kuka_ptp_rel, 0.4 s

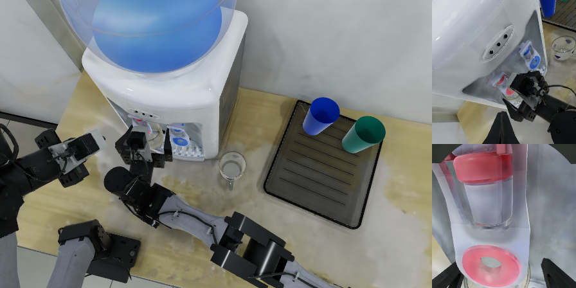R joints 76 150 114 24 66 15, 305 251 112, 98 14 -10, 14 -99 -6, 91. L joints 26 41 61 -66 43 69, 201 284 285, 75 -40 -53, -65 -60 -46, 0. Camera 58 14 806, 34 8 -94, 22 -97 0

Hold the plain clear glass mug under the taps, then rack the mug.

R: PTP_REL {A1 0.06, A2 0.04, A3 -0.31, A4 0.76, A5 0.26, A6 -0.46}
R: GRIP(92.0)
